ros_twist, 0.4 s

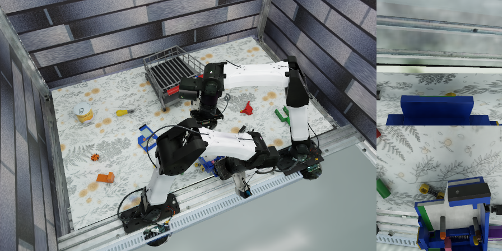R 152 38 143, -20 16 -97, -4 -99 -16, 12. L 33 21 71, 42 18 -89, -17 98 11, 48. Camera -344 303 955, 55 -22 -81, -38 -92 0

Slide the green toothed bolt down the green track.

right_twist: {linear: {x: -0.033, y: 0.026, z: -0.022}, angular: {x: 0.00, y: -0.06, z: 0.22}}
right_gripper: {position: 0.007}
left_twist: {linear: {x: 0.001, y: 0.003, z: 0.000}, angular: {x: 0.01, y: -0.01, z: 0.00}}
left_gripper: {position: 0.038}
